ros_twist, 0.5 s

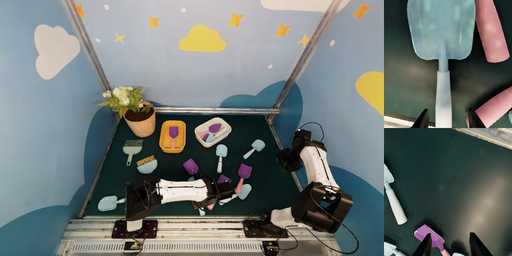R 264 -423 150, 19 -9 -98, -92 -36 -15, 44. L 117 -2 52, 19 6 -98, 28 -96 0, 43. Camera -116 70 872, 65 -3 -76, 0 -100 3

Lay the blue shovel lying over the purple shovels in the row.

right_twist: {linear: {x: 0.001, y: 0.000, z: 0.000}, angular: {x: 0.00, y: 0.00, z: 0.00}}
right_gripper: {position: 0.044}
left_twist: {linear: {x: -0.001, y: 0.004, z: -0.019}, angular: {x: 0.00, y: 0.00, z: -0.03}}
left_gripper: {position: 0.044}
